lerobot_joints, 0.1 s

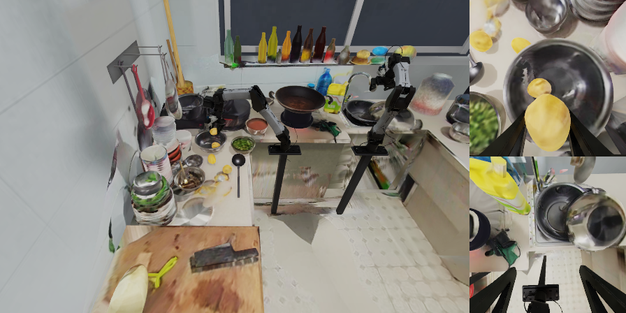R joints -14 77 98 -85 -6 -12, 268 -328 310, 45 -1 -89, -2 -100 0, 92. L joints 73 130 119 -75 -28 -74, 54 739 113, -44 19 -88, 50 86 -7, 55. Camera -1185 580 1019, 74 2 -67, 2 -100 -1
{"right_j1.pos": -14.0, "right_j2.pos": 76.5, "right_j3.pos": 97.9, "right_j4.pos": -85.0, "right_j5.pos": -5.8, "right_j6.pos": -11.7, "right_grip.pos": 100, "left_j1.pos": 73.4, "left_j2.pos": 130.3, "left_j3.pos": 118.8, "left_j4.pos": -75.1, "left_j5.pos": -28.3, "left_j6.pos": -74.5, "left_grip.pos": 59}

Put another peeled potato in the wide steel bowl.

{"right_j1.pos": -14.0, "right_j2.pos": 76.5, "right_j3.pos": 97.9, "right_j4.pos": -85.0, "right_j5.pos": -5.8, "right_j6.pos": -11.7, "right_grip.pos": 100, "left_j1.pos": 75.9, "left_j2.pos": 136.3, "left_j3.pos": 124.7, "left_j4.pos": -75.8, "left_j5.pos": -13.3, "left_j6.pos": -76.3, "left_grip.pos": 16}
